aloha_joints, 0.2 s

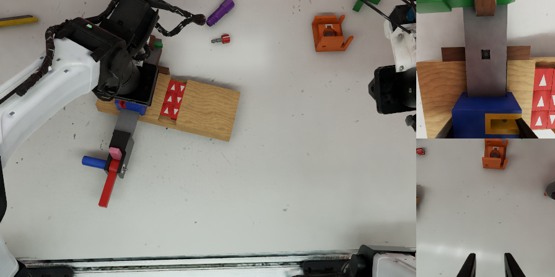R joints -4 74 71 -63 -5 -11, 292 -314 202, 41 6 -91, 13 -99 0, 30. L joints -32 109 83 -52 -1 -16, 345 96 81, 19 -10 -98, -26 -97 5, 52. Camera 0 0 854, 31 -5 -95, -3 -100 4
[-0.551, 1.900, 1.447, -0.905, -0.018, -0.284, 0.57, -0.075, 1.290, 1.233, -1.104, -0.093, -0.194, 0.33]

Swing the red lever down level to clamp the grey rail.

[-0.669, 1.917, 1.468, -0.895, -0.127, -0.550, 0.12, -0.075, 1.290, 1.233, -1.104, -0.093, -0.194, 0.33]
